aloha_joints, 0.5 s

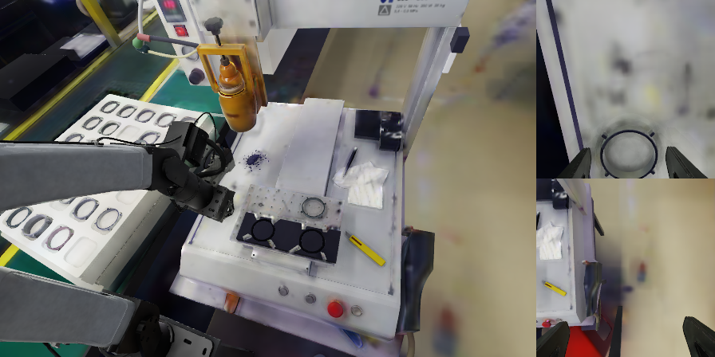R joints -12 76 97 -83 -6 -12, 274 -294 320, 48 0 -88, 2 -100 0, 92. L joints 4 87 39 -26 3 10, 278 262 17, 27 -3 -96, -11 -99 0, 61. Camera 58 -17 522, 51 31 -80, 32 -93 -15
[0.070, 1.521, 0.673, -0.453, 0.049, 0.170, 0.66, -0.214, 1.326, 1.699, -1.454, -0.104, -0.207, 1.00]

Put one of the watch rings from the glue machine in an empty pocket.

[0.070, 1.534, 0.663, -0.435, 0.049, 0.170, 0.63, -0.214, 1.326, 1.699, -1.454, -0.104, -0.207, 1.00]
